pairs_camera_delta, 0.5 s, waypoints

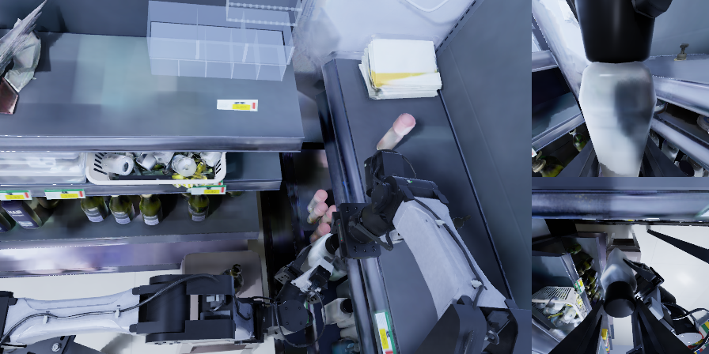R 148 132 814, -29 41 87, 11 91 -40, 43. L 114 180 910, 52 -69 50, 79 61 1, 43. Camera 828, 18 -45 -88

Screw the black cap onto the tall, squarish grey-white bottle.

R: position x=-3 y=+0 z=+3 rotation rx=-1.4 ry=+0.7 rz=+3.6 grip=+7 | L: position x=+6 y=-8 z=-14 rotation rx=+1.4 ry=+0.7 rz=-0.9 grip=-43
